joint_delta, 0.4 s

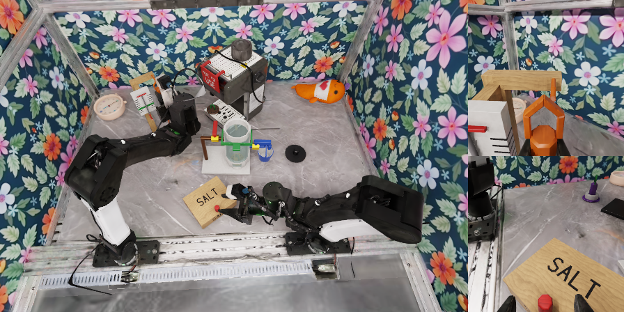R joints 63 67 4 47 -13 -3, 112 -12 114, 23 93 -27, 97 -24 0, 43. L joints -36 102 63 38 -72 -1, 445 179 266, 81 59 0, 59 -81 -2, 16. Camera -188 -35 875, 53 -2 -85, -5 -100 -1

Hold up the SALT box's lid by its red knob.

R500500500500500500501 L500505503509511496484
